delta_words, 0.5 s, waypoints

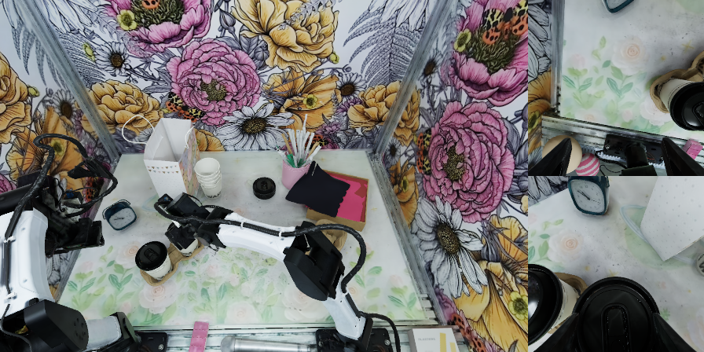R -251 745 422, -56 72 40, 58 0 81, 67. L -469 668 328, -6 99 14, 98 3 21, 83. Camera 896, 0 77 64, 100 0 0

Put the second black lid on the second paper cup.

R left 2 down 4 away 1 tipaway 0 close 11 L right 0 tipaway 0 close 1
